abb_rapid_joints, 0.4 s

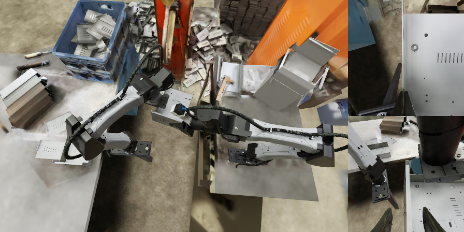R joints 77 73 56 -11 2 2, 95 86 239, 23 85 -47, 96 -27 -1, 43. L joints -40 73 67 -71 -7 -24, 201 165 167, 25 -6 -97, -26 -96 -1, 2. Camera -117 74 854, 35 2 -94, 7 -100 0
T_ROB_R: MoveAbsJ [77.5,73.0,56.2,-11.4,2.4,2.2], vmax, fine, tool0;
T_ROB_R: g_MoveTo 43.1;
T_ROB_L: MoveAbsJ [-40.4,72.8,67.0,-70.9,-6.8,-24.3], vmax, fine, tool0;
T_ROB_L: g_MoveTo 2.4;

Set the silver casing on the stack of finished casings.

T_ROB_R: MoveAbsJ [77.7,75.4,54.7,-5.0,2.1,2.9], vmax, fine, tool0;
T_ROB_R: g_MoveTo 42.2;
T_ROB_L: MoveAbsJ [-40.4,71.7,67.6,-70.4,-7.6,-24.1], vmax, fine, tool0;
T_ROB_L: g_MoveTo 0.0;
